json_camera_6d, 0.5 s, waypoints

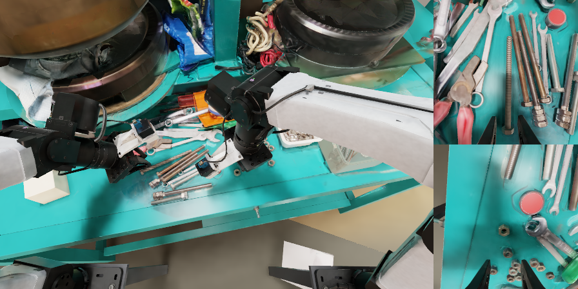R 62 40 525, -1 47 88, -48 -78 41, 36. L -185 41 541, 48 17 86, 48 77 -42, 25. Camera 551, 0 -47 -88
{"right": {"position": [0.062, 0.040, 0.525], "rotation": [-0.877, 0.421, -0.232, -0.480, -0.777, 0.407], "gripper": 0.036}, "left": {"position": [-0.185, 0.041, 0.541], "rotation": [0.731, -0.617, -0.291, 0.480, 0.768, -0.423], "gripper": 0.025}}

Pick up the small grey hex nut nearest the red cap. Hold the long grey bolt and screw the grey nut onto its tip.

{"right": {"position": [0.058, 0.051, 0.539], "rotation": [-0.847, 0.472, -0.244, -0.531, -0.743, 0.408], "gripper": 0.036}, "left": {"position": [-0.179, 0.042, 0.540], "rotation": [0.727, -0.605, -0.324, 0.449, 0.776, -0.442], "gripper": 0.024}}
